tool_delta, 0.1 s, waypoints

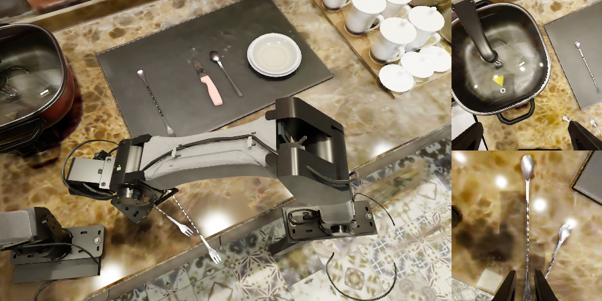R -173 632 167, -19 97 13, 59 1 81, 21. L -441 398 347, -5 89 45, 100 2 7, 92. Camera 713, 0 91 40, 100 0 0

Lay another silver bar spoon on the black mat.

R486502554498497500501 L500500500500500500500
